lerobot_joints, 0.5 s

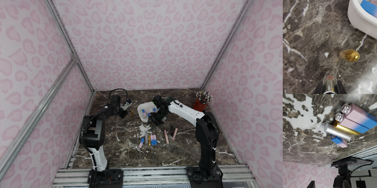R joints 35 114 95 -65 -39 97, 269 12 134, -31 55 -77, -87 -49 0, 39. L joints -8 108 71 -28 18 34, 427 199 63, 36 -36 -86, -71 -70 0, 20. Camera -90 77 893, 66 -1 -75, -2 -100 -1
{"right_j1.pos": 34.7, "right_j2.pos": 114.5, "right_j3.pos": 95.0, "right_j4.pos": -65.2, "right_j5.pos": -38.8, "right_j6.pos": 96.8, "right_grip.pos": 41, "left_j1.pos": -7.6, "left_j2.pos": 108.3, "left_j3.pos": 71.3, "left_j4.pos": -27.6, "left_j5.pos": 17.9, "left_j6.pos": 34.5, "left_grip.pos": 21}

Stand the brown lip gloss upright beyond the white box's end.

{"right_j1.pos": 41.6, "right_j2.pos": 116.2, "right_j3.pos": 98.8, "right_j4.pos": -68.1, "right_j5.pos": -23.4, "right_j6.pos": 95.8, "right_grip.pos": 33, "left_j1.pos": -7.3, "left_j2.pos": 107.1, "left_j3.pos": 71.6, "left_j4.pos": -29.8, "left_j5.pos": 18.1, "left_j6.pos": 34.8, "left_grip.pos": 43}
